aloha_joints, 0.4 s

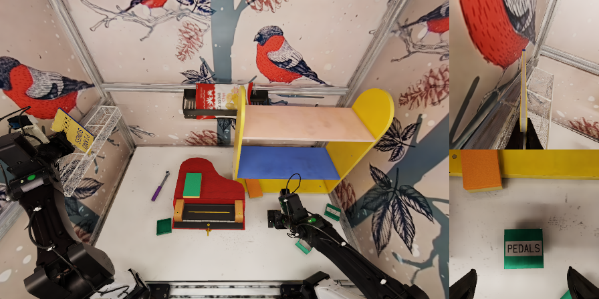R joints 22 64 40 -36 10 18, 260 -231 107, 50 2 -87, 3 -100 0, 94. L joints 42 87 93 -16 27 -10, 397 558 436, 95 27 -17, 31 -92 24, 4. Camera -50 21 875, 67 -1 -75, 0 -100 2
[0.730, 1.515, 1.619, -0.280, 0.463, -0.173, 0.05, 0.390, 1.126, 0.690, -0.629, 0.179, 0.309, 0.99]

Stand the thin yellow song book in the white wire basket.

[0.734, 1.508, 1.616, -0.296, 0.468, -0.172, 0.40, 0.354, 1.283, 0.563, -0.340, 0.161, 0.263, 1.00]
